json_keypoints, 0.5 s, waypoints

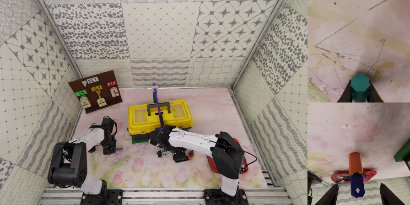R 193 -115 95, 14 -49 -86, 99 11 10, 67. L 237 291 15, 2 0 -100, 98 21 2, 21. Camera -107 29 895, 62 2 -78, 0 -100 -2
{"right": {"points": [176.1, -56.6, 198.0, 150.6, -120.3, 90.5, 236.3, -110.5, 99.2]}, "left": {"points": [234.6, 290.9, 135.5, 256.8, 294.9, 15.8, 216.4, 286.1, 15.2]}}

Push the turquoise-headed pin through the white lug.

{"right": {"points": [176.0, -56.8, 198.1, 151.0, -120.4, 90.6, 235.7, -110.6, 99.2]}, "left": {"points": [235.4, 293.8, 136.3, 246.8, 295.6, 16.4, 227.3, 291.3, 16.2]}}
